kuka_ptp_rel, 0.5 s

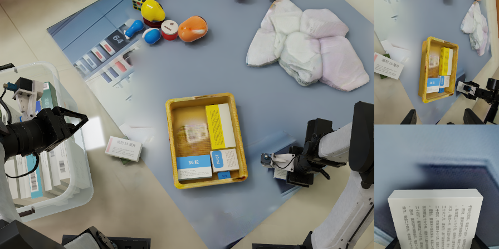R joints -12 127 41 -2 0 -94, 257 -281 29, 3 0 -100, 99 -16 3, 64. L joints 38 81 60 -63 46 13, 270 287 339, 50 -51 -70, 20 -72 67, 48. Camera 50 40 971, 34 1 -94, 4 -100 1

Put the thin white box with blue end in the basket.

R: PTP_REL {A1 19.36, A2 -11.93, A3 7.60, A4 -24.76, A5 0.08, A6 15.72}
R: GRIP(61.2)
L: GRIP(47.5)
